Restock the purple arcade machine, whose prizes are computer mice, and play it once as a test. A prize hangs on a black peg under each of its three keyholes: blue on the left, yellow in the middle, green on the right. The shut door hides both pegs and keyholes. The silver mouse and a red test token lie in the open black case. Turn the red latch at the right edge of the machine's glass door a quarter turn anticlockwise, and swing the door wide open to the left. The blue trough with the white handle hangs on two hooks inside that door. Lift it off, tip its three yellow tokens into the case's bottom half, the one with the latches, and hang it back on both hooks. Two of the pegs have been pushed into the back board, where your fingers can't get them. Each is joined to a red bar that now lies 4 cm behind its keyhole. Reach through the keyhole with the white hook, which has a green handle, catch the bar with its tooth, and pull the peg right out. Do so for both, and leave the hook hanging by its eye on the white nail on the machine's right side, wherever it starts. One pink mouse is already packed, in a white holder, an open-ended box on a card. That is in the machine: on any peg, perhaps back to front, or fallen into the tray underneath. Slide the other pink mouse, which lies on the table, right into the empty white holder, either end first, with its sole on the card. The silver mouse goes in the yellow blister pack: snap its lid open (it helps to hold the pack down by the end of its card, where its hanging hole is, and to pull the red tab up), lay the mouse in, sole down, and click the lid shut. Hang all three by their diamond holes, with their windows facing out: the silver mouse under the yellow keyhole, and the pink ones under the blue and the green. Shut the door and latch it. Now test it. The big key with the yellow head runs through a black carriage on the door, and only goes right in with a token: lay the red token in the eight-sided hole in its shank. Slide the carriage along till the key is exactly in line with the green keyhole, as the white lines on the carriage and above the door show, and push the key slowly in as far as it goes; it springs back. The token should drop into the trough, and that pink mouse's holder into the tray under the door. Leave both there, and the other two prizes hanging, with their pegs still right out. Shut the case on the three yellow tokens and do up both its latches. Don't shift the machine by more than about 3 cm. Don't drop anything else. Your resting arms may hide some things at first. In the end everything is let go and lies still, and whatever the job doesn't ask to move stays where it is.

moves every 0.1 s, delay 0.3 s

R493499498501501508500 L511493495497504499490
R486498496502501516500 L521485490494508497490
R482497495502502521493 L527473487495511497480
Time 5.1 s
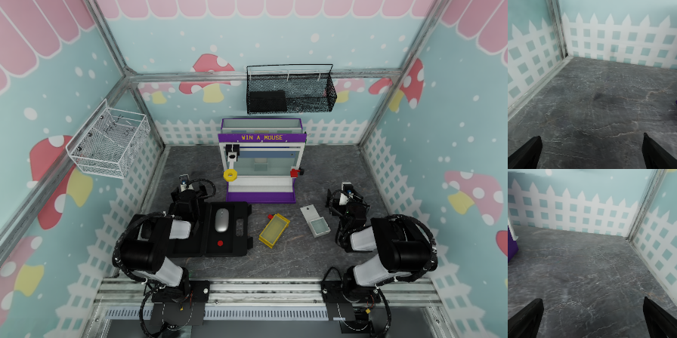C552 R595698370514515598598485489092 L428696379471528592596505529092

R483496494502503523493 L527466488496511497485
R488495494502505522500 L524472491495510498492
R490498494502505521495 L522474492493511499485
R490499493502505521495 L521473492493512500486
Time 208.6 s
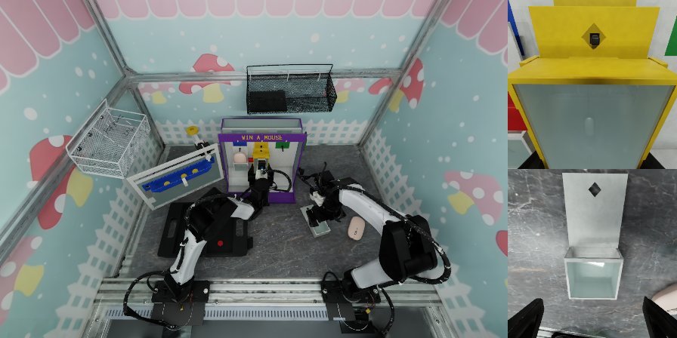C552 R571704336499600502596500530091 L507687400501503600600504499066

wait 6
R499513503502501500500 L501500505
R499526506503501501500 L502501510
R500534504 L501501514
R501536503 L498501515
R501529502502501500500 L498501510
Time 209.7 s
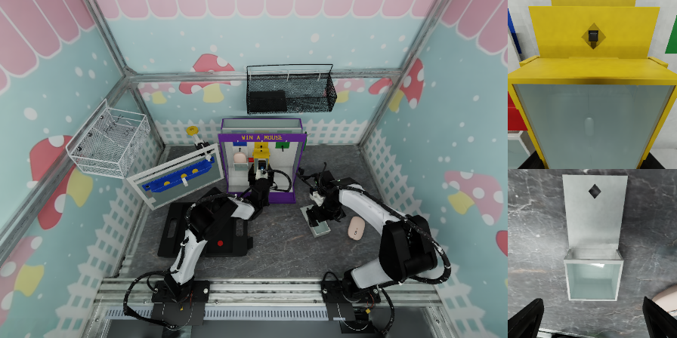C552 R571706336499600503596500530091 L508687401501503600600503499066

R501524500501501500500 L499501505
R501515501 L500504501
R500509502 L500508499
R500505502 L500507499
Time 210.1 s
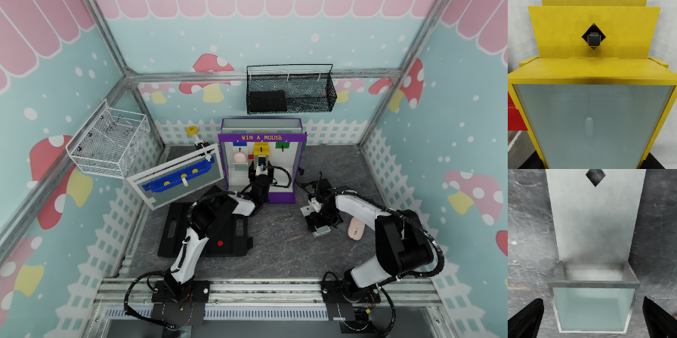C552 R572716334500600502596500530091 L507687405501503600600503499066

R501504501 L500504499
R501504499 L500505496
R501504498 L500505492
R501503498 L500505492
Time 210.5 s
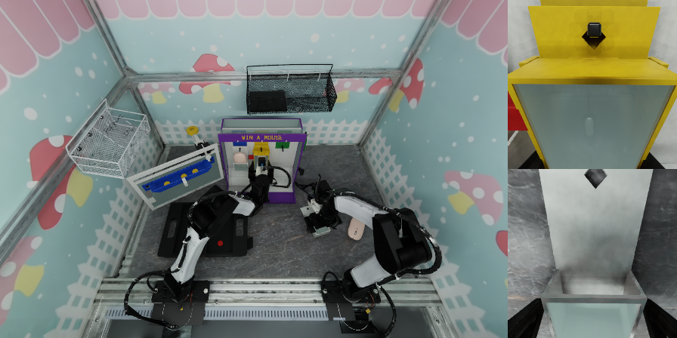C552 R572717335499600503596500530091 L507688405501503600600503499066

R501502499 L500505493
L499505493499499500514
L498505493499499500507
L498505493500499500515
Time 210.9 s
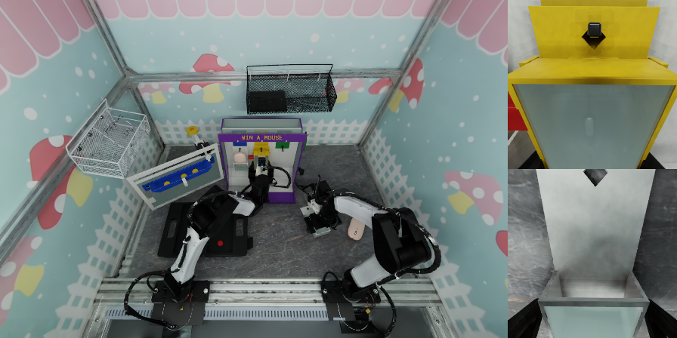C552 R572718335499600503596500529091 L507688405501503600600503499066

L496506494499498501507
L496506484498498501506
L496504475499498501500
L497502469
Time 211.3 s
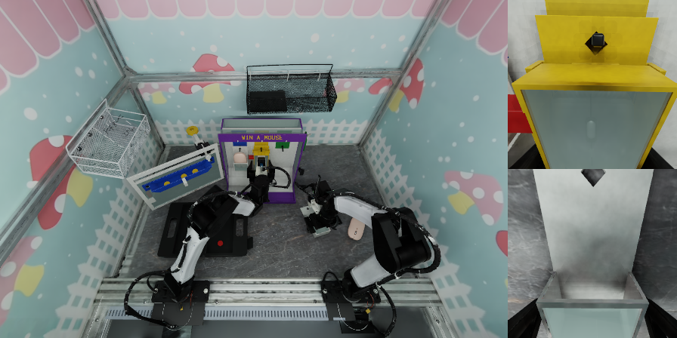C552 R572718335499600503596500529091 L507688405501501600600502499081

L498492470
L497485476502498497500
L496485483502497497500
L496489486501498498500
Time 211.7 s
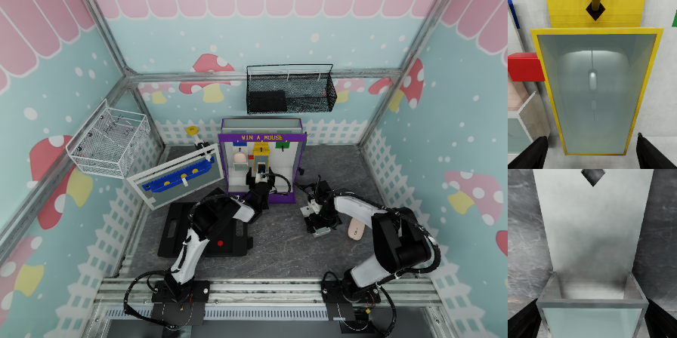C552 R572718335499600503596500529091 L507692397501504600600504499082

L497494487
L497497487499499501500
L498496488
L498495488
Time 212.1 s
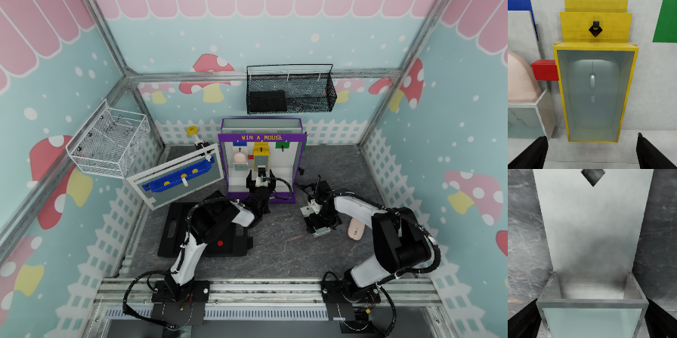C552 R572718335499600503596500529091 L507690392500503600600503500082

L499494488500500500500
L498494489
L498494492
L497494495
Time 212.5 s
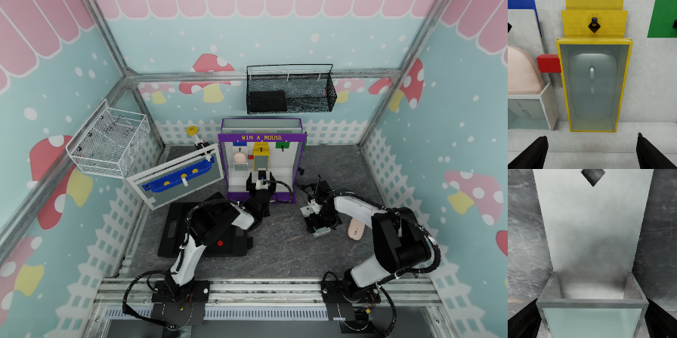C552 R572718335499600503596500529091 L507690389500503600600503499082

L497494497
L497495497
L497495497
L498496497
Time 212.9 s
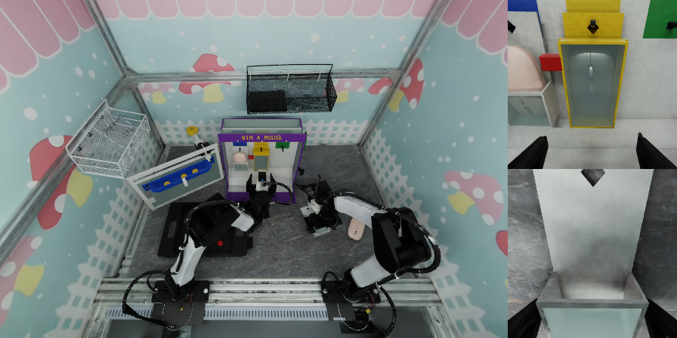C552 R572718335499600503596500529091 L507690388501503600600503499082

L499499498
L500502499
L500504500
L500503500
